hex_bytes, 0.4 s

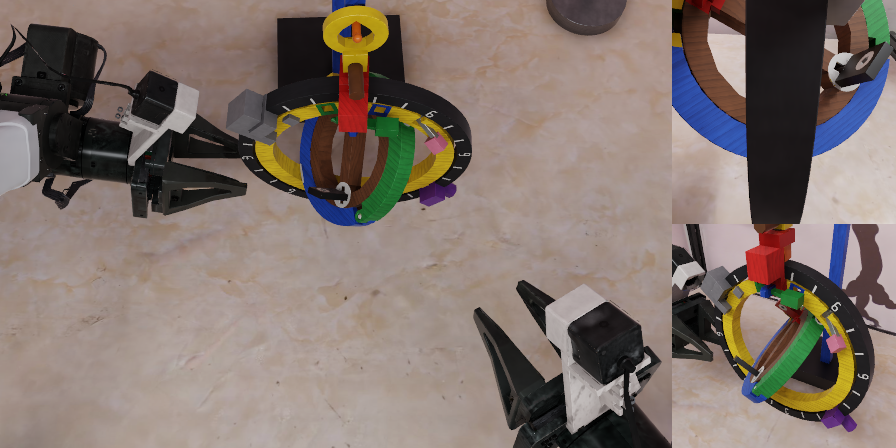R 125 551 161, -50 17 85, 86 -1 51, 36. L -96 688 344, 98 18 -6, -5 -6 -100, 36. Camera 845, 0 92 39, 100 0 0

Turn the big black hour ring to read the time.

8008008008008008009E97FF80E86E8048057F39DE
